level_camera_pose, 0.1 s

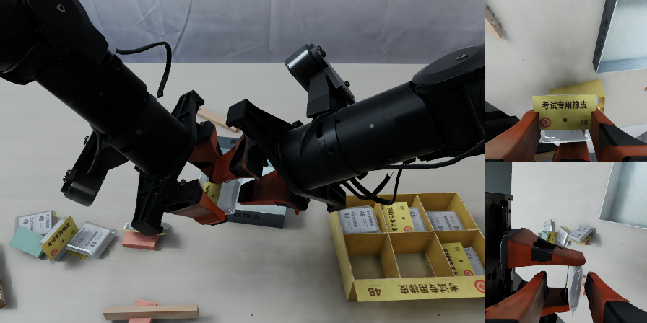R -9 321 294, -76 61 21, 63 78 4, 39. L -31 340 292, 58 82 -1, 17 -10 98, 45. Camera 476, -1 71 71, 100 1 0
R498580324424561521563578504039 L492585323558582499517490598045

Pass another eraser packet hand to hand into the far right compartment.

R498580323423561521563578504040 L492581324559581502516485598000
